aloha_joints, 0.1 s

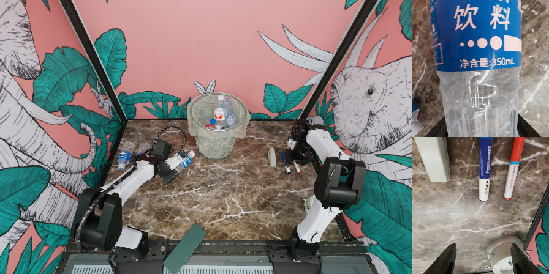R joints -7 107 88 -70 8 -8, 346 -374 119, -2 -14 -99, 1 -99 14, 60. L joints -19 82 52 -37 1 32, 309 217 99, 36 -12 -92, -71 -68 -19, 60. Camera -118 50 884, 64 0 -77, 1 -100 1
[-0.335, 1.438, 0.915, -0.648, 0.019, 0.560, 0.66, -0.121, 1.862, 1.529, -1.230, 0.134, -0.139, 0.66]

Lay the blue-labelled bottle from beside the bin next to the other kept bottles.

[-0.336, 1.437, 0.914, -0.648, 0.018, 0.559, 0.50, -0.120, 1.839, 1.525, -1.244, 0.132, -0.127, 0.66]
